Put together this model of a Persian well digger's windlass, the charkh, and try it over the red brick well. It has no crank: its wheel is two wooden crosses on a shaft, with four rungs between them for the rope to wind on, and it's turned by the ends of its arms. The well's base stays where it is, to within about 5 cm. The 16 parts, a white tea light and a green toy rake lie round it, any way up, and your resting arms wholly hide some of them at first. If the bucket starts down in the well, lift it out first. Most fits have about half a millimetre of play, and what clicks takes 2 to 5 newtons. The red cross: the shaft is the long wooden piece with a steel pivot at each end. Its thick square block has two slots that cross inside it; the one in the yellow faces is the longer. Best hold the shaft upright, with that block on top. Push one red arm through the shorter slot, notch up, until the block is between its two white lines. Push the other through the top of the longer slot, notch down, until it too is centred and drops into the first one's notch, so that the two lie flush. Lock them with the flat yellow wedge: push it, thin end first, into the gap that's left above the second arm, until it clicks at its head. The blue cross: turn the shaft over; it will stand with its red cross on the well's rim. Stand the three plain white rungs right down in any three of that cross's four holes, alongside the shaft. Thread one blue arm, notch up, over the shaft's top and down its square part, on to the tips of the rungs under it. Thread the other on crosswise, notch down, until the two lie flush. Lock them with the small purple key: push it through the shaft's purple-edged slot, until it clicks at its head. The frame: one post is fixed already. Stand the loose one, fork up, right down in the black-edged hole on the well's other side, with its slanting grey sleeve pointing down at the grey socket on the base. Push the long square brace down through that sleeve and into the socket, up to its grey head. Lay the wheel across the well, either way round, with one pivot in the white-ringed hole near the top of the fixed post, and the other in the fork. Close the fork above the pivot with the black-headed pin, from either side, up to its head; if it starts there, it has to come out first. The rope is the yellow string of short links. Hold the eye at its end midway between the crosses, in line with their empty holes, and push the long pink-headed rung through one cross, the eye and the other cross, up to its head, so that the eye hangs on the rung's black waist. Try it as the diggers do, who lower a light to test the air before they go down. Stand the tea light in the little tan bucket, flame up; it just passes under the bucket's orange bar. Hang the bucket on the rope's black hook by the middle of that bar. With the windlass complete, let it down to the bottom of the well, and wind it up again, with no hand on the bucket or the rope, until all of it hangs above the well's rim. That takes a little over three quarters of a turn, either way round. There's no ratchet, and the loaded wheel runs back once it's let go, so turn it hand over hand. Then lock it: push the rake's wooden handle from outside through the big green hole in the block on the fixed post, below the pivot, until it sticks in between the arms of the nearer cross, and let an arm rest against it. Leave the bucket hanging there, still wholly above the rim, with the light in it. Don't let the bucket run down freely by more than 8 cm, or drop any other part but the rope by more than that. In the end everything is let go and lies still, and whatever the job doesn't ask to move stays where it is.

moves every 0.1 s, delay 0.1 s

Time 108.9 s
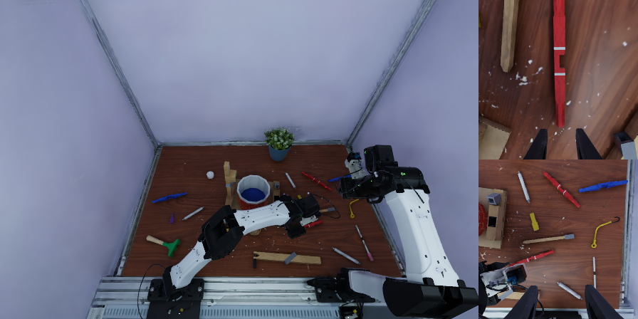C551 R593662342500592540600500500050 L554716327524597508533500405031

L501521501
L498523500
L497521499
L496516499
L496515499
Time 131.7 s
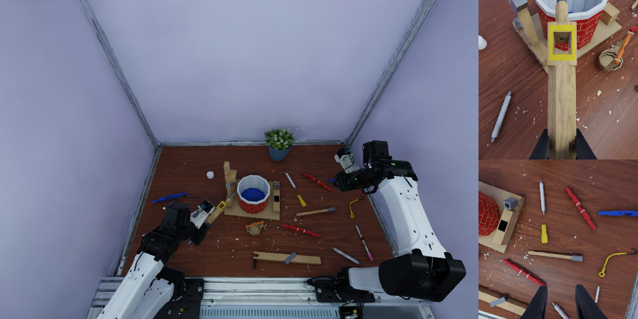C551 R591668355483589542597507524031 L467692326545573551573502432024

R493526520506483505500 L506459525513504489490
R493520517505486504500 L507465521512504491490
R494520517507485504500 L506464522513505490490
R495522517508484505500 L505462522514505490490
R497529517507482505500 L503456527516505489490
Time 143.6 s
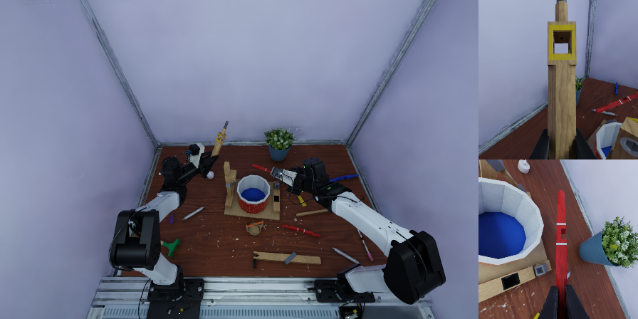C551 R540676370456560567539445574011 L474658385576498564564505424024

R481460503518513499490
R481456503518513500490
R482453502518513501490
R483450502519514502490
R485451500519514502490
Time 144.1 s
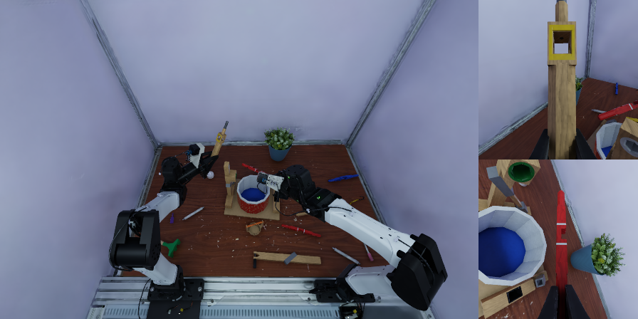C551 R528669365461553575536433565011 L474658385576498564564505424024

R486452499518515503490
R487452499518515503490
R488452498517516504490
R489455498516516503490
R489459497515517502490
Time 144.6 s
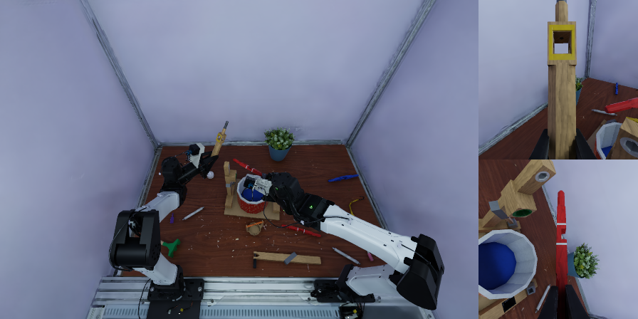C551 R519657358466541585537423552011 L474658385576498564564505424024

R489465498515518500490
R490469497514518499490
R494475502511517500490
R498479507509515501490
R501483511507513501490
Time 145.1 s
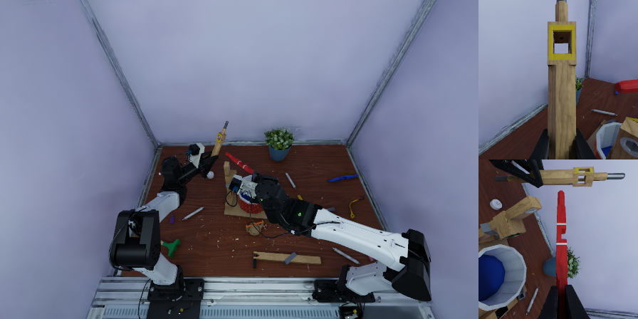C551 R511647354475530592538416538011 L474658385576498564564505424024

R500486510506511501490
R497487508506509501490
R495487507506508501490
R497488506505507502490
R499489506505507503490
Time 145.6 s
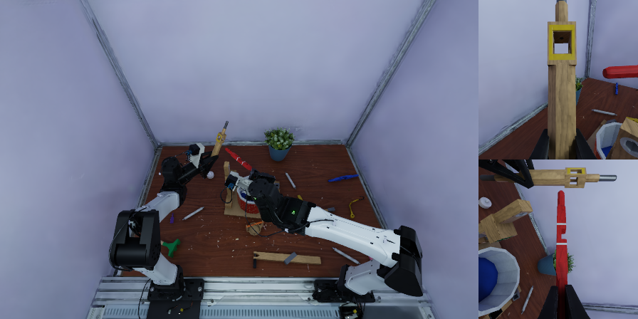C551 R509646356480528594538414534011 L474658385576498564564505424024

R501490505504507503490
R501490505504506503490
R501490505504506503490
R501490505504506503490
R501491504504505503490
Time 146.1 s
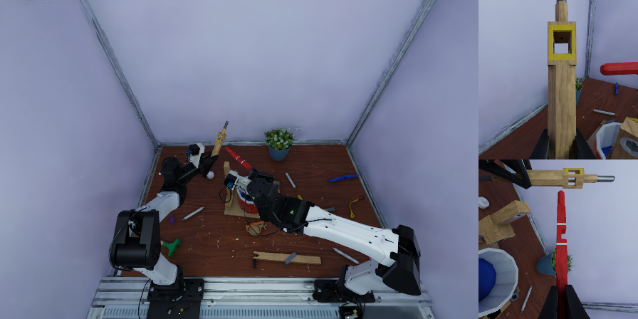C551 R509645356482527595539414532011 L474658385576498564564505424024

R501493503503504503490
R501494502502503503490
R500496502501502502490
R499498501
hold
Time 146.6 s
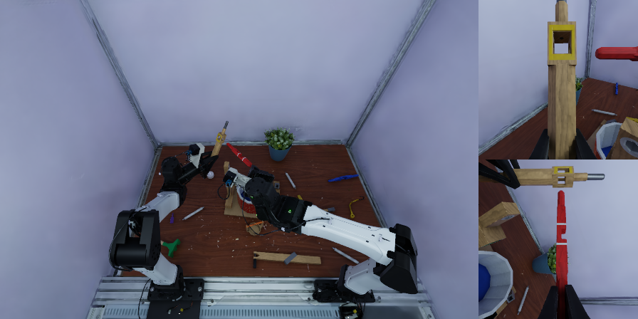C551 R509643357486524596541413528011 L474658385576498564564505424024

hold
hold
R496499501500499499490
R494498502501499498490
R493497503501499497490
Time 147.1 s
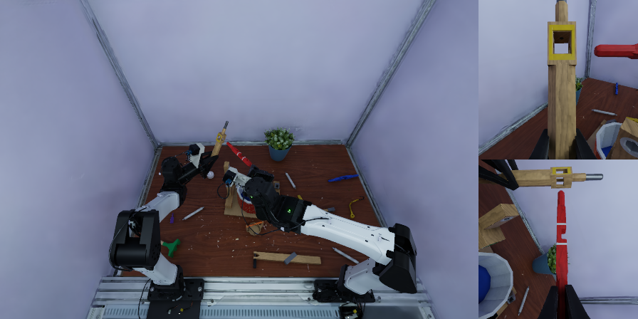C551 R509642358486524596542414527011 L474658385576498564564505424024

R494498504501499497490
R495498505500499497490
R495498506
R496499507
R498502505500499497490
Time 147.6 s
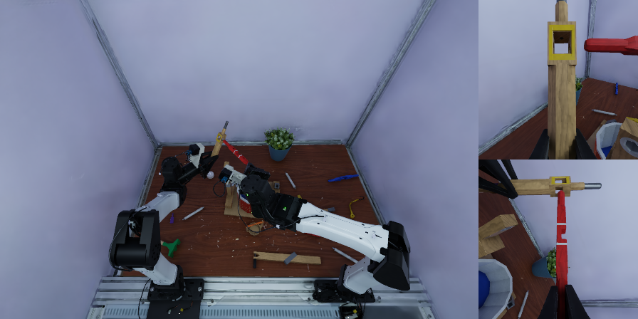C551 R506641359485523596543414527011 L474658385576498564564505424024

R499503503500499496490
R500503502500499497490
R500503502500499497490
R500502502
R501503502499499497490
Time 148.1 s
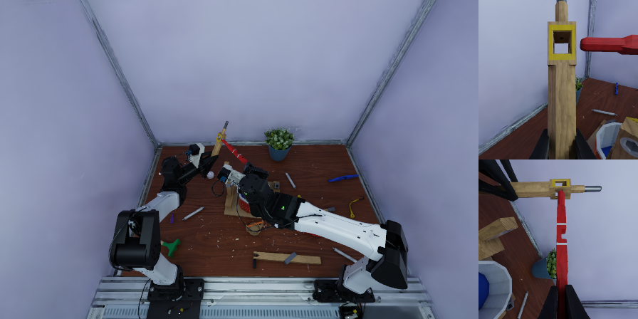C551 R505641359485523596542413527011 L474658385576498564564505424024

R501503501
R501503501
R500502501
R500502501
R500502500
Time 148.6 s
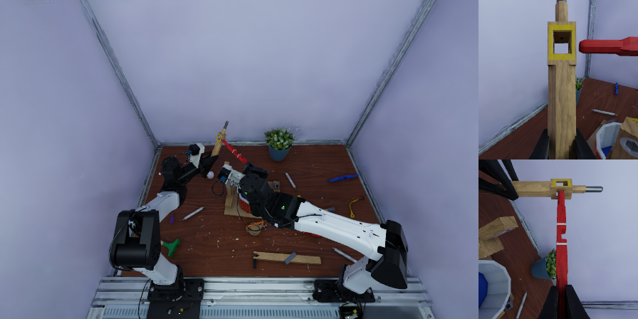C551 R505641360485523596540413527011 L474658385576498564564505424024

hold
hold
hold
hold
hold
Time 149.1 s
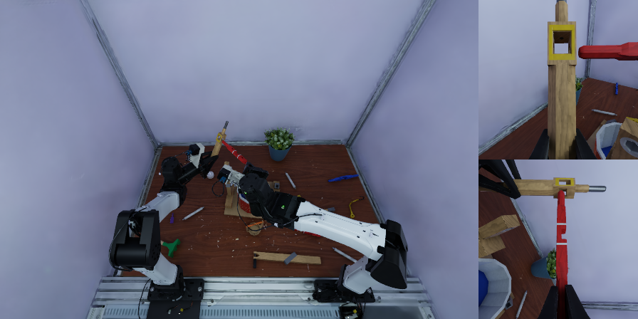C551 R505642360485524596539412528011 L474658385576498564564505424024

hold
R501500502
R501500503501501500490
R501500503
R500499502
R500499502
R500499502
R500498502
R500498501
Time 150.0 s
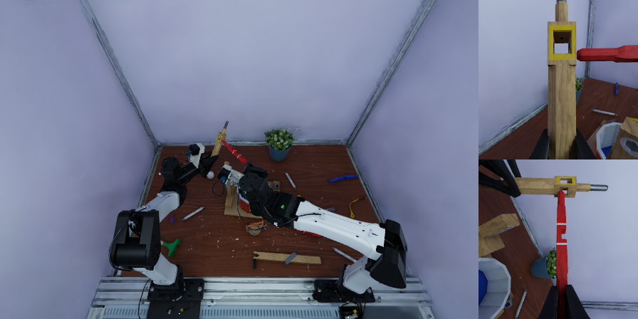C551 R505642360485524596539412528011 L474658385576498564564505424024

R501498501
hold
hold
hold
hold
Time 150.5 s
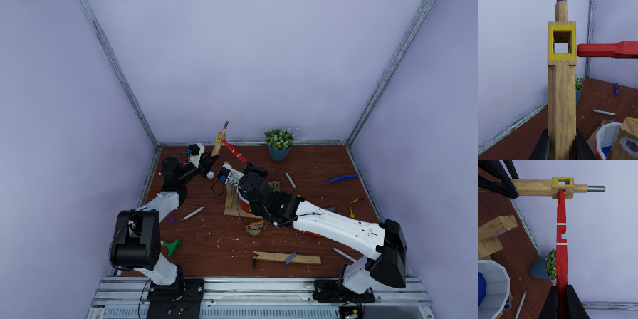C551 R505642361485523596539412527011 L474658385576498564564505424024

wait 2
R499501501
R497501502
R496501504
R495499505499500501490
R496497504
R498498502
hold
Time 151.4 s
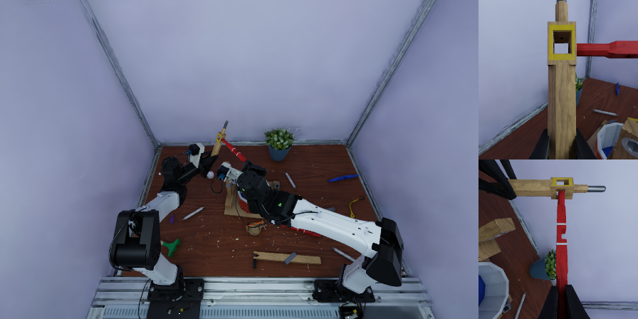C551 R504642362486523596540412527011 L474658386576498565565505424024

hold
R496500503
R494500506500499500490
R492499508
R492499508
R492499508
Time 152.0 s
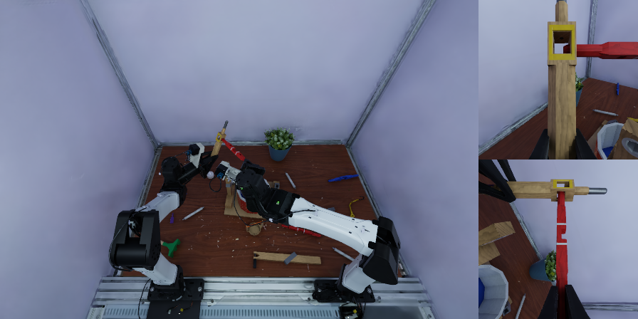C551 R503642364487523596540412526011 L474658386576498565565505424024

R493499508
R493499508
R493498507
R495499505
R497499503
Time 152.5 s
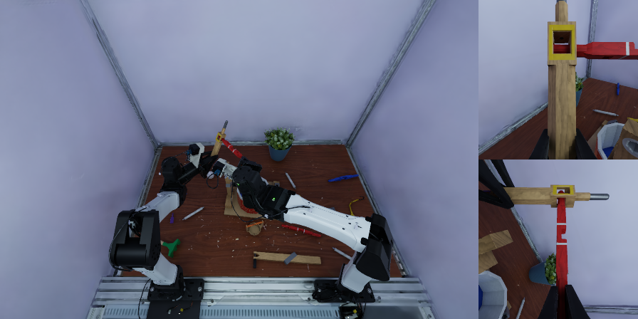C551 R501641366486523596540412526011 L474658386576498565565505424024

R498499501
R499499501
R498499501
R498499501
hold
hold
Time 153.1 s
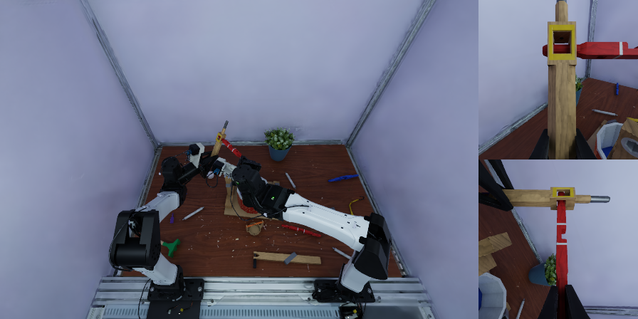C551 R500641367486523596540412527011 L474658386576498565565505424024

hold
hold
R500500499500499500509
hold
hold
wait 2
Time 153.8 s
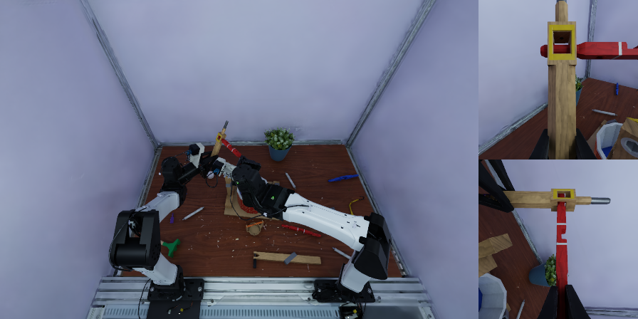C551 R500641367485523596539412527011 L474658385576498565565505424024

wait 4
R496499503 L504499497501503501490
R492499506 L508498494502505501490
R489498509 L507499494502505501490
R487499512 L506498496502504501490
R487500512 L506500496501503501490
R487500512 L505500497
R488500512 L504500498
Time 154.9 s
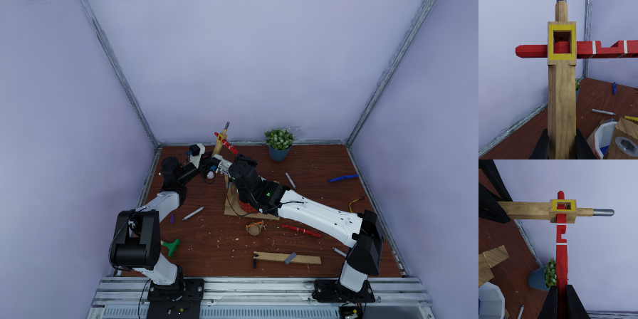C551 R497640370485523596540412527011 L475657385578497563563507422024

R487501512 L504500498
R487501512 L505500497
R487501512 L505500497
R488501512 L504500497
R489501510 L503500498
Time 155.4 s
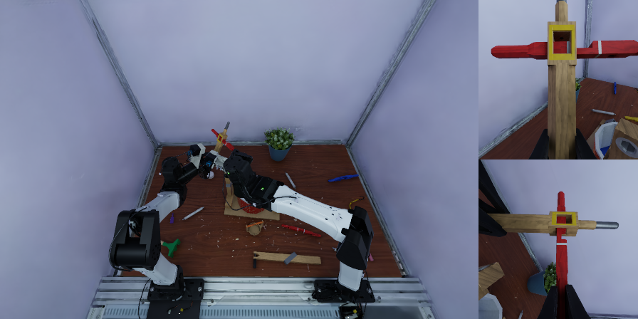C551 R493640375485522596540412526011 L475657384578497562562507422024

R490502508
R491502506 L497501503499498499490
R492502506 L496501504499498499490
R492502507 L495501504498497499490
R493502507 L495501504498497499490
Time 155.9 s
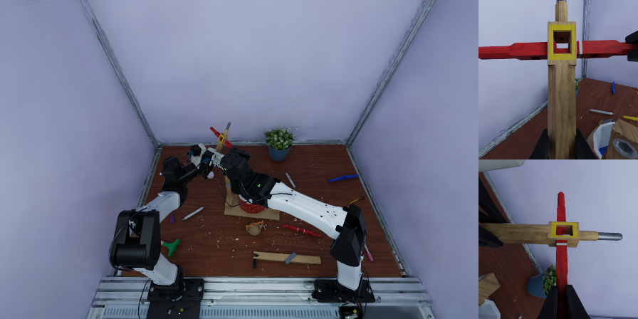C551 R492640377486523596540412527011 L476657384578497562562507422024

R493501507 L494501505498497499490
R493501507 L493502505498497499490
R494501506 L494501504498497499490
R494501504 L494501504498497499490
R495501503 L494501504499497499490
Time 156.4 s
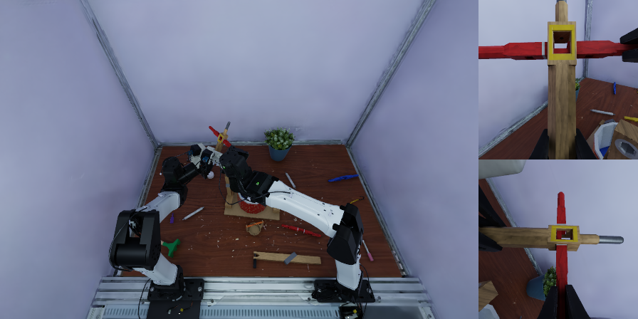C551 R491640378485523596539412527011 L476657385578497563563507423024

R496502503 L494501504499497499490
R496502503 L494501504499497499490
R496502502 L495501504
R496501502 L496501503
R498502501 L497501503
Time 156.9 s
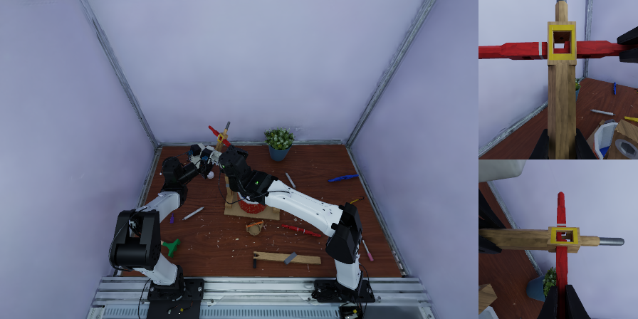C551 R490640379485523596540412527011 L476657385578497563563506423024

R498502500 L497501502
R499502499 L497501502
R499502499 L498501502
L498501502
L499501501
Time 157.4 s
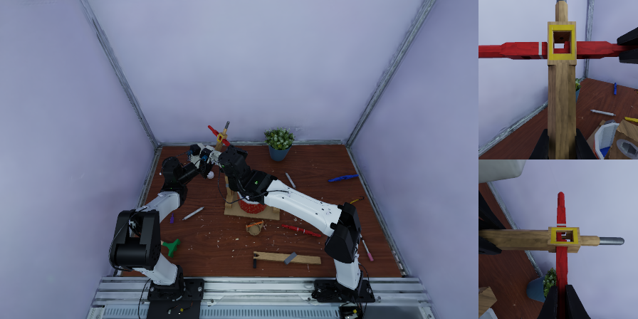C551 R490640379485523596540412527011 L475657385577497564564506423024

hold
hold
hold
R501501500499501499514
hold
R501501500499501499496
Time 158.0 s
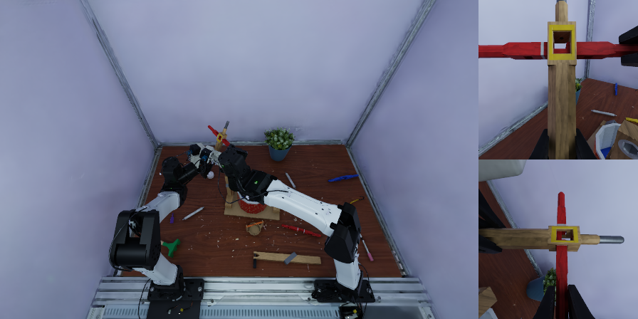C551 R490640379485523596539412527020 L475657385577497564564506423024

R501501500500501500495
hold
hold
hold
hold
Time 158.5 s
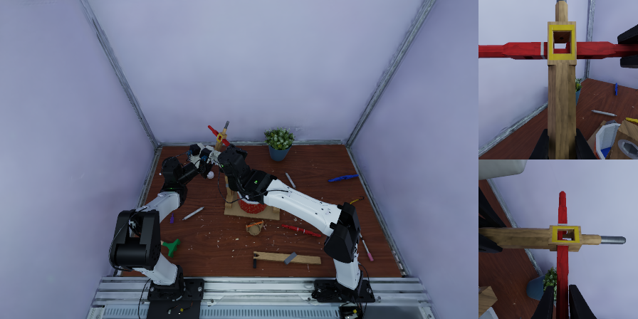C551 R490640379486524596539412527018 L475657385577497564564506424024

hold
hold
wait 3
R499500500
R499500499501501500500
hold
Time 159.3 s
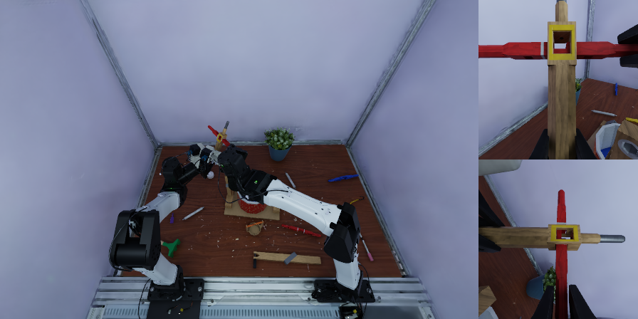C551 R490640380486523596539412527018 L475657385577497564564506424024

hold
R499499499
R498500498
R498500498
R498500499
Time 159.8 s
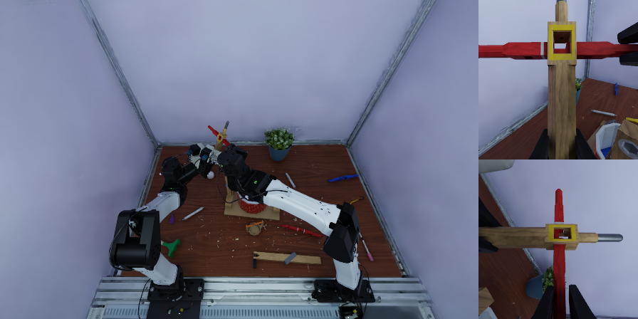C551 R490640380487522597540412526018 L475658385577497564564506423024

R499500500
hold
hold
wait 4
R501499500500500499495
R501499500500500500495
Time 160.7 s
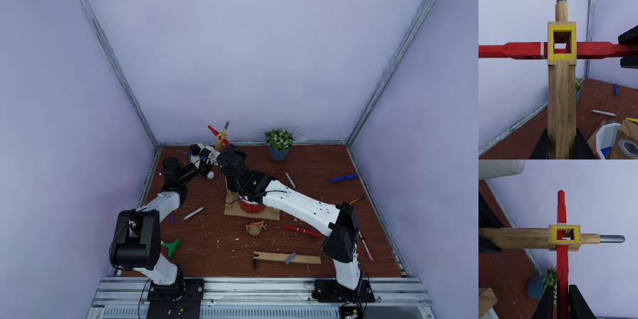C551 R490640379487523597540412526018 L475658385577497564564506423024

R501499500500500500495
R501499500500500500495
R501499500500500500495
R501499500500500500495
R501499500500500500495
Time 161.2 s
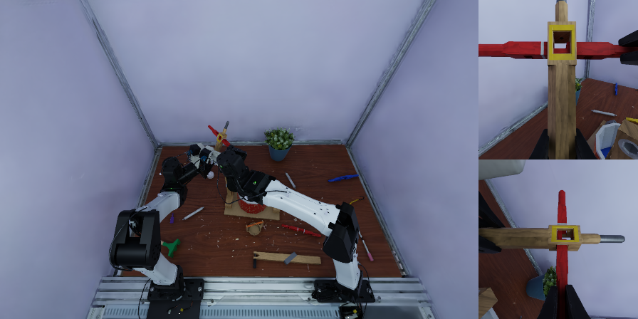C551 R490640379487523597540412526011 L475658385577497564564506423024

R500499500500500500495
R500499500500500500509
R500499500
hold
hold
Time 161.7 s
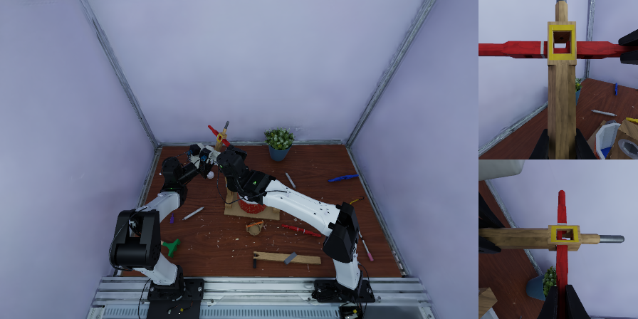C551 R490640379487523597540412526011 L475658385577497564564506424024

R502500498
R504500497
R503500498
R502500498500499501500
R502500498
R502500498
R502500498
R502500497
R502499497
R501498497
R501498498
R500498499
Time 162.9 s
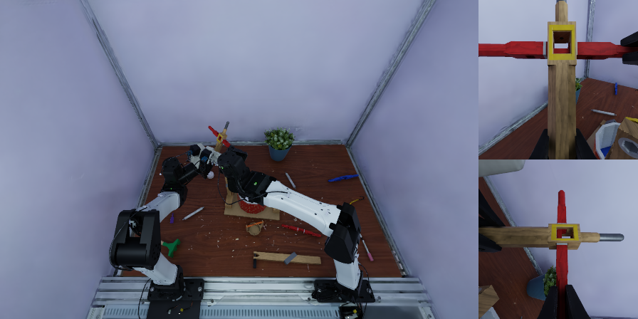C551 R490641379487522597540412526011 L475658385577497564564505423024

R501498499
R500498499
hold
hold
R501498500
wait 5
R500499500500500500514
R500498500500500500510
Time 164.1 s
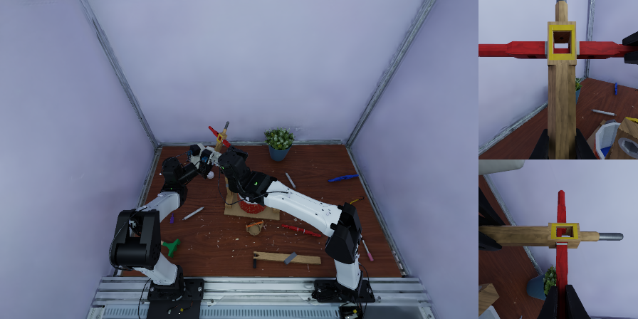C551 R490640379486523596540412526014 L475658385577497564564505423024

hold
hold
R499502501
R499502501
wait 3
R499502501
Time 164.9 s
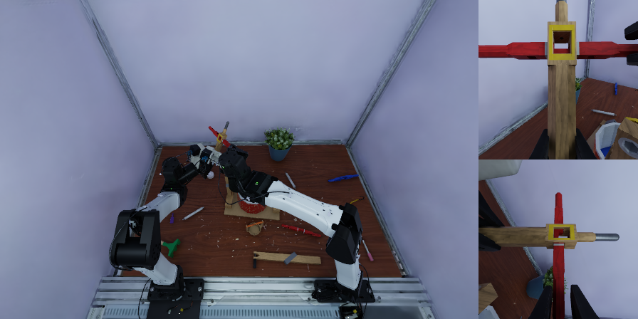C551 R490639379486522596540412526022 L475658385577497564564505423024

R499503501
R499504501
R499504501
R499504501
R500504501
R499504501
R500504501
R499504501
R500503501
R500503501
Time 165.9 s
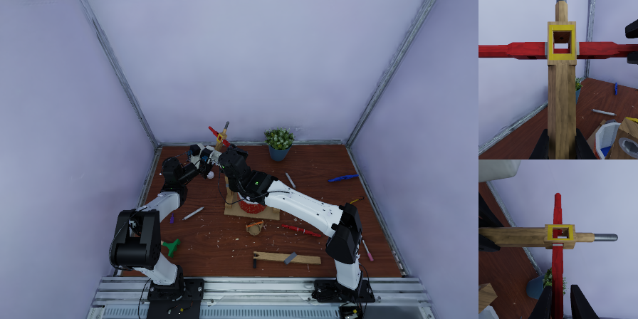C551 R490639379486523596540412526022 L475658385577498564564505423024

R500501500
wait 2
R502498492
R503496483
R505495474
R507491467
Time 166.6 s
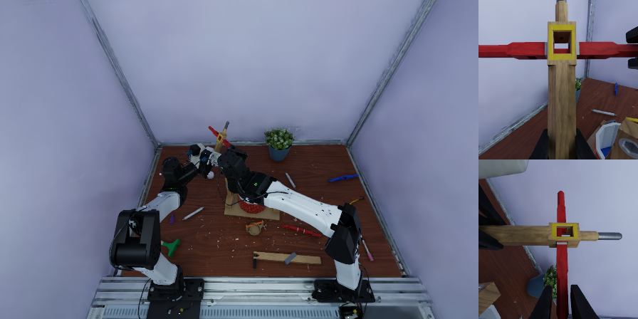C551 R490641377487523596539412526022 L475658385577498564564506423024

R520489465496495503509
R529492466491491505509
R540499473487490506505 L501491498500501500490
R543503479485489507500 L502483495
R538510484486489506500 L503480493500502500490
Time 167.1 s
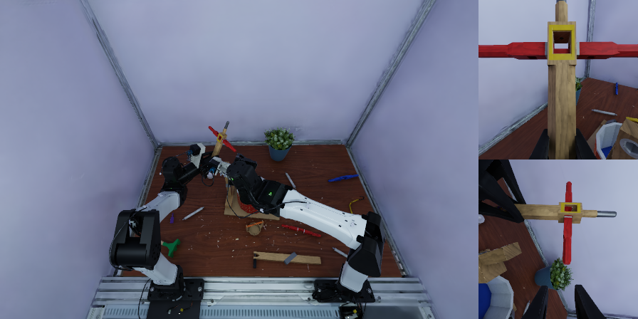C551 R498640366481530593539415535030 L475657385577498564564506424024

R534519483485489504500 L507477483499506499490
R531523481484488504500 L511479475498509499490
R531524480483488503500 L513482470496511499490
R533523479484489504500 L517487464495515499490
R532523477485489504500 L521493461494517499490
